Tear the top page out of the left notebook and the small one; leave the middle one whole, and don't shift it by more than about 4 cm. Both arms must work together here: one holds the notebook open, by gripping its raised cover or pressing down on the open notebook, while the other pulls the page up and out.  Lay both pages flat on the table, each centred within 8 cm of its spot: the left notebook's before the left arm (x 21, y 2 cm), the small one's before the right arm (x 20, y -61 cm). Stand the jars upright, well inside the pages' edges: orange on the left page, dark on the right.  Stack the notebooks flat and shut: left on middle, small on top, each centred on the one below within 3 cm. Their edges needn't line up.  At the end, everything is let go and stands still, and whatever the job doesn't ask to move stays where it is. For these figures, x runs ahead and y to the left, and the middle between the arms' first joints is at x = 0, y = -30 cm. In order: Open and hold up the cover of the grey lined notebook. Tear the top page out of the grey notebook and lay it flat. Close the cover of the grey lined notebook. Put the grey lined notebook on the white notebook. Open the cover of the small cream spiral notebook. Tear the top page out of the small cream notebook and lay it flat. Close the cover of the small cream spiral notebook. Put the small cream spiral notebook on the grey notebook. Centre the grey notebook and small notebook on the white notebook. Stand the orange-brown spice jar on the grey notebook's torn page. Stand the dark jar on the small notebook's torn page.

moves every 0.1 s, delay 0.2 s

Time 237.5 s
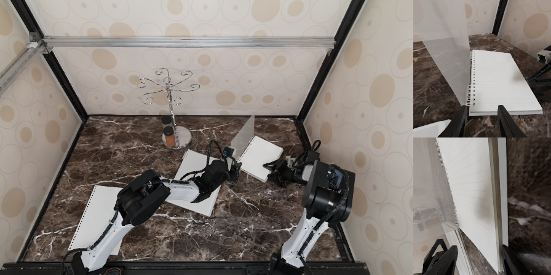C550 R569714380443562553544578456055 L537705384561529574579483441039

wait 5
R500499500500500500492
R500499500500500500492
hold
hold
hold
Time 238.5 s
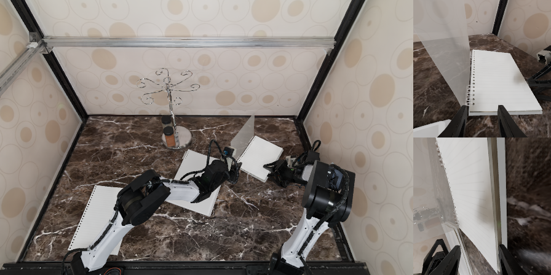C550 R569714380443562553544578456048 L537705384561529574579483441039

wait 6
R500499500501500500493
R500499500501500500493
hold
hold
hold
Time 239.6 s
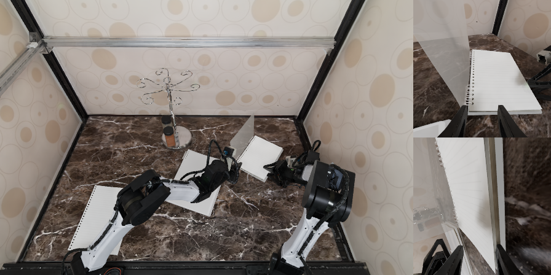C550 R569714380443562553544578456041 L537705384561529574579483441039

hold
hold
hold
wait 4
R500499499500500500495
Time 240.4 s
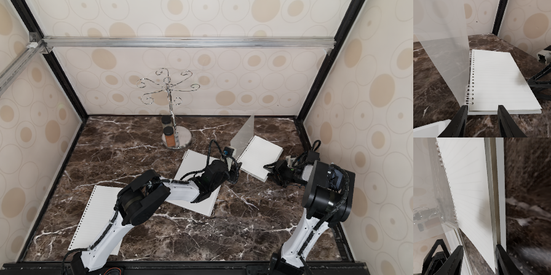C550 R569714380443562554544578456041 L537705384561529574579483441039

R500499499500500500495
hold
hold
hold
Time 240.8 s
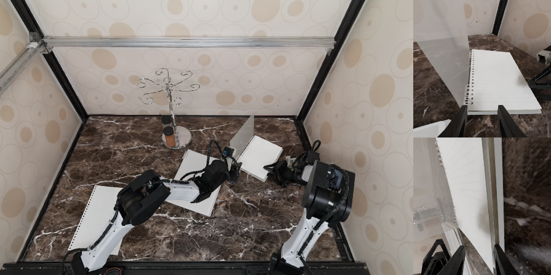C550 R569714380443562554544578456037 L537705384561529574579483441039

hold
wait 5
R500500500499500501492
R500500500499500501492
hold
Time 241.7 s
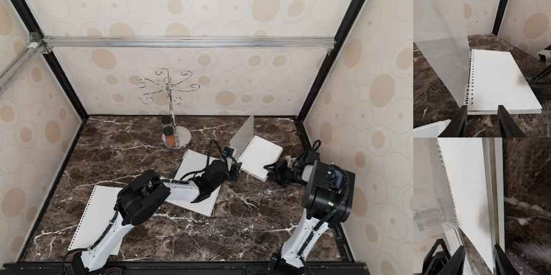C550 R569713380443562554544579456033 L537705384561529574579483441039

hold
hold
hold
hold
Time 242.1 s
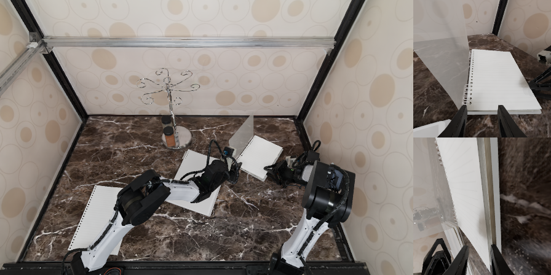C550 R569713380442562553544578456029 L537705384561529574579483441039

hold
hold
hold
hold
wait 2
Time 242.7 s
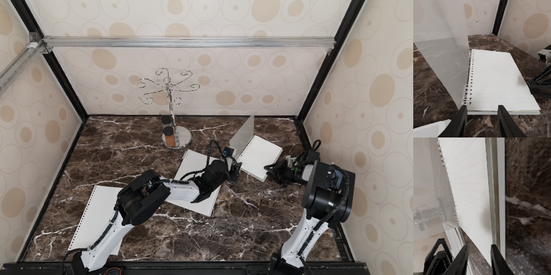C550 R569713380442562554544579456029 L537705384561529574579483441039

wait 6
R501501498
R502501497
R503501496
R503501496
R503500497
R502500497
R501500498501499499506
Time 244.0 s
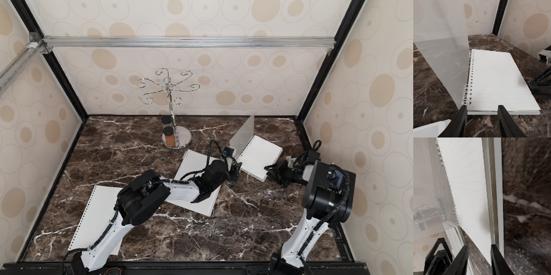C550 R569713379442562553543579455029 L537705384561529574579483441039

R501500499501499499506
R501501499501499499510
R501501499501500499507
hold
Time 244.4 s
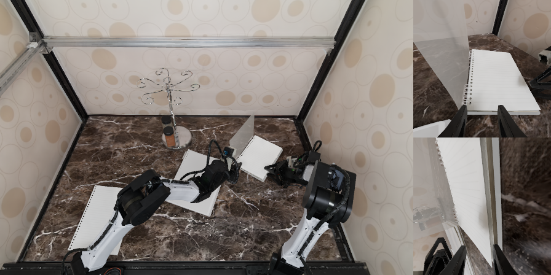C550 R569713379442562553543579456037 L537705384561529574579483441039

hold
hold
hold
R499501500
R498501501
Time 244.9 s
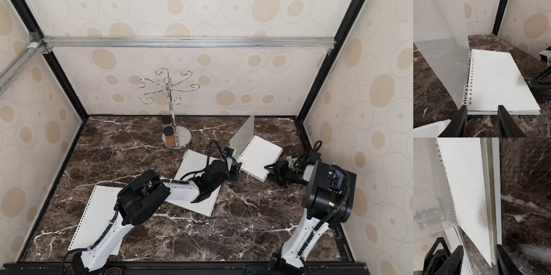C550 R570713379442562553544579456041 L537705384561529574579483441039

R497500503
R496500503
R496500504
R496500504
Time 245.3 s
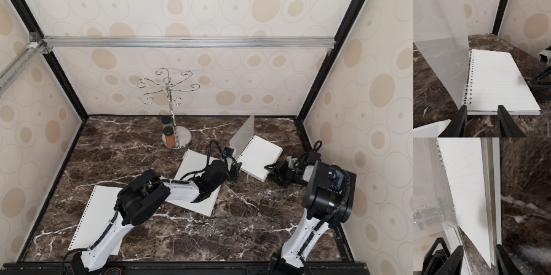C550 R570713379443561554544579457041 L537705384561529574579483441039

R495501504
R494501504
R495501503
R496502502
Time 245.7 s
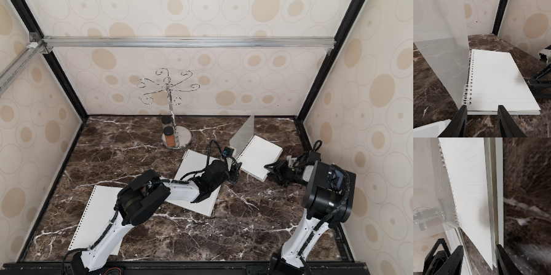C550 R569713380442561554544579457041 L537705384561529574579483441039

R497502502
R497502502
R497502501
R498502501
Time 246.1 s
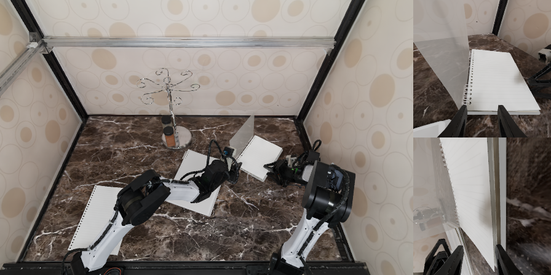C550 R569713380442561555543579457041 L537705384561529574579483441039

R500502501
R501502501
hold
hold
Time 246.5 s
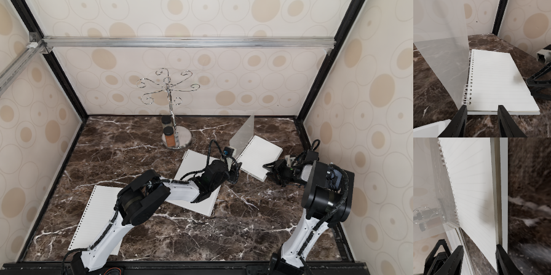C550 R568713381443562554543579456041 L537705384561529574579483441039

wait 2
R499500501
hold
R499500501500499500495
R499500500500499500495
R499500500500499500494
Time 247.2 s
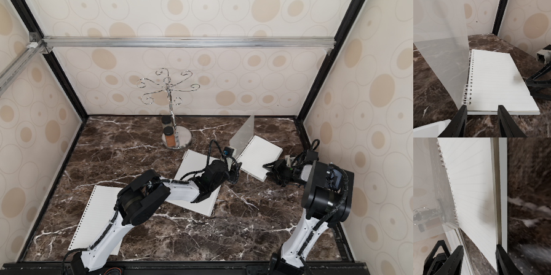C550 R568713381443562554544579456039 L537705384561529574579483441039

hold
hold
R498500500
hold
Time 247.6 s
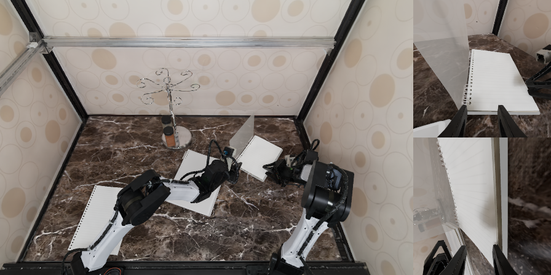C550 R568713381443562554544579456034 L537705384561529574579483441039

R498501499
hold
hold
hold
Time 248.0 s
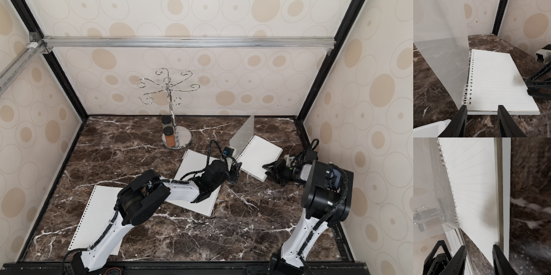C550 R567713381442562553544578456034 L537705384561529574579483441039

hold
R503500499
R505500499500501500500
R507500499500502500500
R508499500
R507499500
R506499500
R506499500500502501508
